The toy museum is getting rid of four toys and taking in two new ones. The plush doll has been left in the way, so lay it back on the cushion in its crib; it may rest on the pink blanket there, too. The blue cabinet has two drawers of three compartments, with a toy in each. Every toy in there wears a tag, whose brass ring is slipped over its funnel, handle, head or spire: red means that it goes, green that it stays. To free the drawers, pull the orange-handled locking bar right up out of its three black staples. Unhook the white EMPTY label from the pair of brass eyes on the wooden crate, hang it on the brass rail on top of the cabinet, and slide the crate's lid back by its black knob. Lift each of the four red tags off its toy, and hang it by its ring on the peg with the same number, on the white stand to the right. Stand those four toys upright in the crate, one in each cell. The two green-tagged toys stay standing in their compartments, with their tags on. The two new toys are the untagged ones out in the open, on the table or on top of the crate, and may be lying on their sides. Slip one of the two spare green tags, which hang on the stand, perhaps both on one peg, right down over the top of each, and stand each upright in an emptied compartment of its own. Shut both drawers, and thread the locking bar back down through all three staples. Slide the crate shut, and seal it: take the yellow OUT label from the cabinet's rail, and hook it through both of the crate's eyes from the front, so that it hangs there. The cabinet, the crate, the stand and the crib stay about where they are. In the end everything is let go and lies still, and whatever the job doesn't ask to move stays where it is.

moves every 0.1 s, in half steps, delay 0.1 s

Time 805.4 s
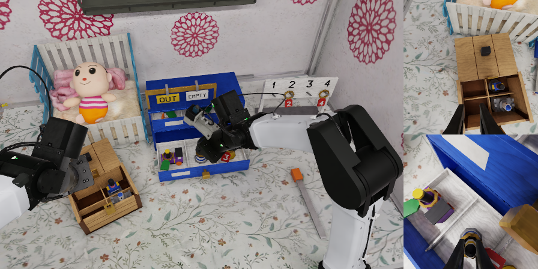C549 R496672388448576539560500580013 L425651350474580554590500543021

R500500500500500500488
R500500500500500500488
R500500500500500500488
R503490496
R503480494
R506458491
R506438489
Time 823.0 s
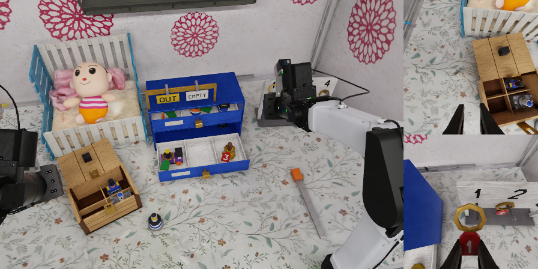C549 R549651412494562578600500507021 L412649345478579557593499537021

R516506511508506499490
R516506511508506499490
R516504513510506500490
R516498513510506500490
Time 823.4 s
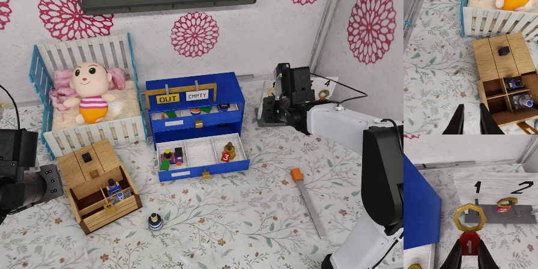C549 R549653412495563578600500507021 L412649345478579557593499537021

R516492513510506500490
R516488513510506500490
R516488511510506500490
R516488511508506499490
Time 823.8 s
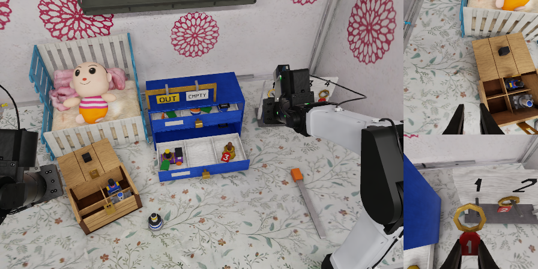C549 R549654412495562578600500507021 L412649345478579557593499537021

R515490509508506499490
R509490508506504499490
R504494503
hold
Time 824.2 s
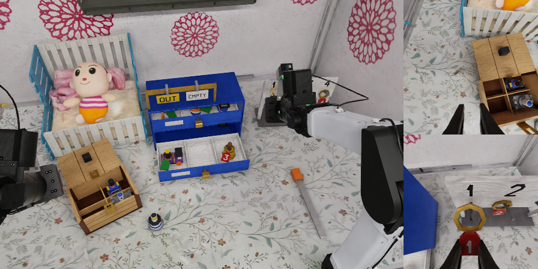C549 R551653413497559580600499504021 L412649345478579557593499537021

hold
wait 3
R498508500500496502490
R496516499
R498522502
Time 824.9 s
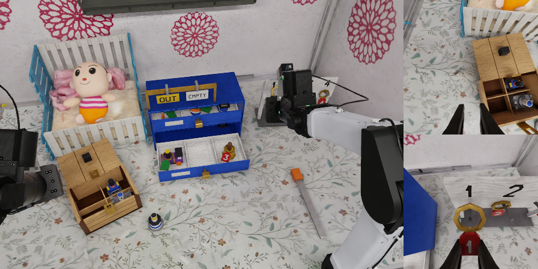C549 R551654413498559581600499504021 L412649345478579557593499537021

R497522506
R497520508
R496522509498496500490
R494522509
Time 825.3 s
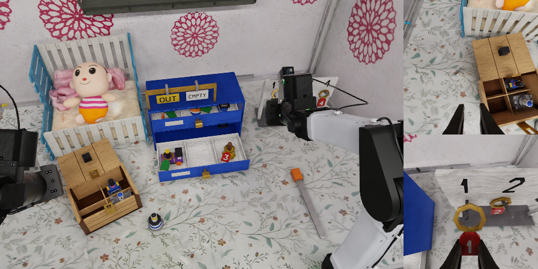C549 R552656413498559581600499503021 L412649345478579557593499537021

R494524511
R494518511
R494512509
R495506505
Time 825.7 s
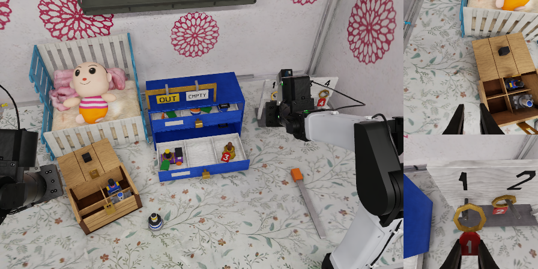C549 R552659414498560580600499503021 L412649345478579557593499537021

R493504505
R493504505
R495504503
R495502503
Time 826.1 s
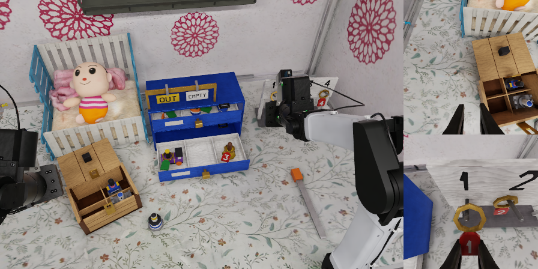C549 R551659415497560580600499504021 L412649345478579557593499537021

R497498504
R500496502
R500496502
R500494502
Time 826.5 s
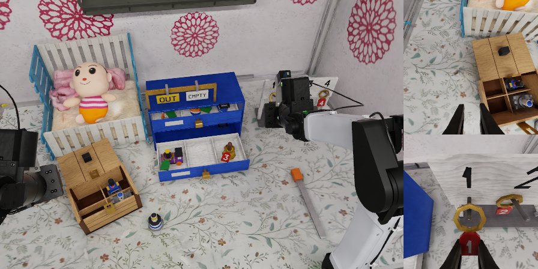C549 R551660415496560580600499505021 L412649345478579557593499537021

R500496502
R500496502
R500496502
R500496502
R500496502
R500496502
R500496502
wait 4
R500500500500500500514 L531500495492500499516
R500500500500500500514 L560500492482502497516
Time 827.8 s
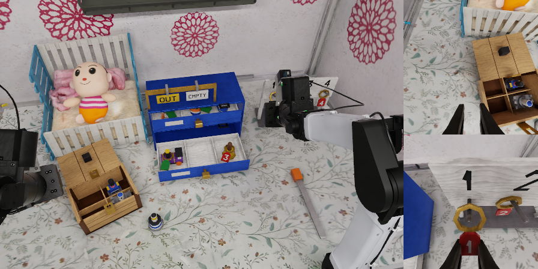C549 R551660415496560580600499505022 L412650345478579557593499537024

R500500500500500500511 L583498490477502494510
R499488484 L583496488475500492500
R497478469 L578504481475498490500
R496468453 L578512475472498489500
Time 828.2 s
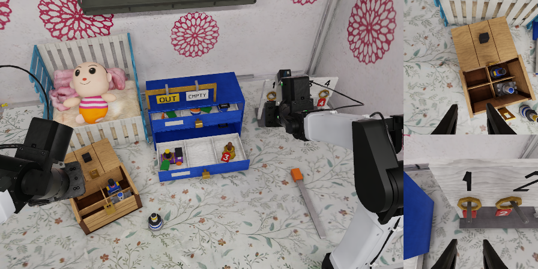C549 R551659415496559580600499505034 L426650344483586548595501531037

R500470453 L555510477479498490500
R501490460 L558510480477498490500
R499512469490500500500 L569512478475500490500
R499526471488500500500 L582514482472502489500
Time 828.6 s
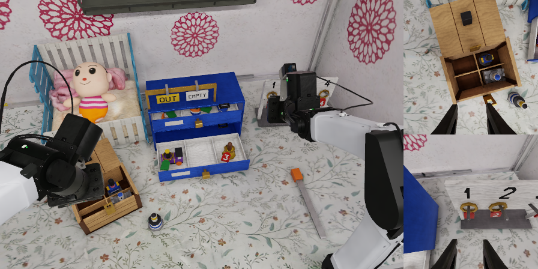C549 R552652412496556583600500505034 L437653342487592537595502530037

R499524473488500498500 L591518478470504489500
R498522477490500498500 L587518477468502488500
R498520477492500499500 L583518476468502488500
R498516479494500499500 L585518477466502488500
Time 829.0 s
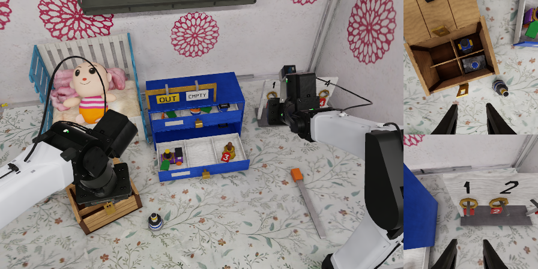C549 R552654411496559581600500505034 L452656341492597524597502525037

R499506486 L587518479465504490500
R499494496 L587516479465504490500
R502492500 L578522485472504489500
R502496502 L563526489476502488500
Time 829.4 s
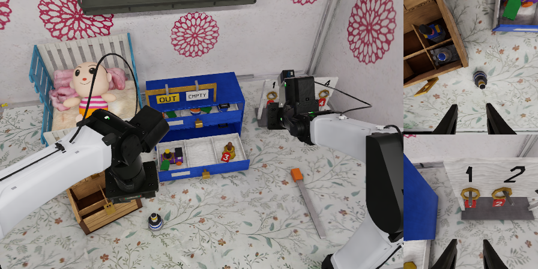C549 R551655409496560580600500506034 L464659341497599513598500521037

L550526491482502489500
L538518493485502491500
L522518490489500494500
L512518488492500497500
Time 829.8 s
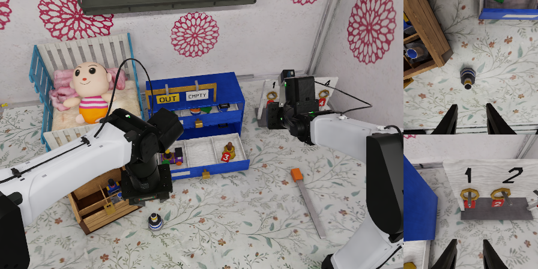C549 R551655409496560580600499505034 L471663341501600505598498520037

L506520487494500499500
L503526482492500501500
L501524482492500501500
L501524484492498501500
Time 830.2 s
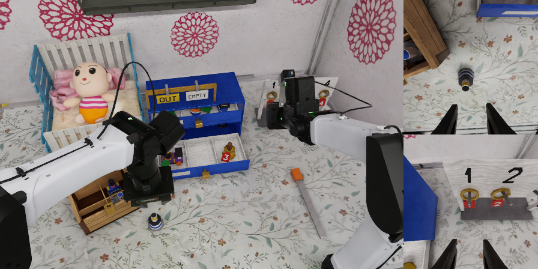C549 R551655409496560580600499505034 L471665341501600505598498519037

L500526486494498499500
L502528486494498499500
L502522486494498499500
L504512489
